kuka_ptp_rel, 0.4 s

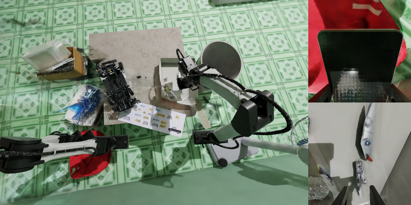R joints 26 107 75 -51 2 15, 335 -153 285, 14 3 -99, 19 -98 0, 30. L joints 82 120 37 -5 -9 -48, 9 563 103, -15 5 -99, 76 65 -8, 76. Camera 89 51 962, 20 -2 -98, -5 -100 1

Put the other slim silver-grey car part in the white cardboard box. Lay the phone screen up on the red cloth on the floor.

R: PTP_REL {A1 -4.52, A2 -1.15, A3 4.20, A4 -2.87, A5 -1.02, A6 -3.72}
L: PTP_REL {A1 0.34, A2 4.99, A3 1.84, A4 3.17, A5 0.01, A6 0.35}
L: GRIP(34.2)
